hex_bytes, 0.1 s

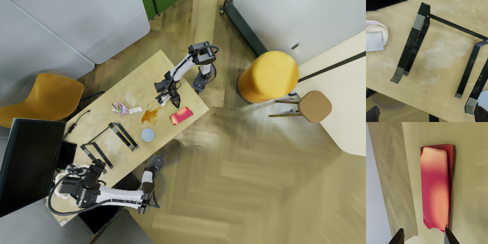R -42 1063 162, 23 62 -75, -29 78 56, 37. L -478 824 -213, -41 89 22, 49 1 87, 92. Camera 1145, 0 100 4, 100 0 0

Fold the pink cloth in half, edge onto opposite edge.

82479C7787137F97B5864800800800800800800000
